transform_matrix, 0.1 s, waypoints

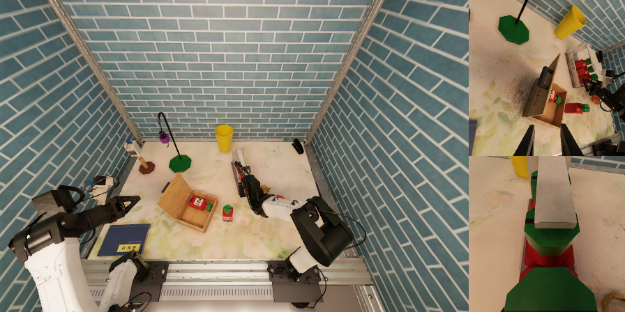R 373 -128 74, 80 14 -58, 19 -98 3, 46. L 186 284 270, 70 -42 -57, -1 -81 58, 26. Camera -58 -60 801, 64 -1 -77, -1 -100 1
right matrix: 0.568 0.190 0.801 0.373 0.131 -0.981 0.140 -0.128 0.813 0.025 -0.582 0.074; gripper: 0.046
left matrix: 0.712 -0.012 0.702 0.186 0.403 -0.812 -0.421 0.284 0.575 0.583 -0.574 0.270; gripper: 0.026

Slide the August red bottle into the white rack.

right matrix: 0.570 0.186 0.800 0.375 0.123 -0.982 0.141 -0.128 0.812 0.018 -0.583 0.065; gripper: 0.035
left matrix: 0.711 -0.010 0.703 0.186 0.401 -0.816 -0.417 0.283 0.578 0.579 -0.576 0.271
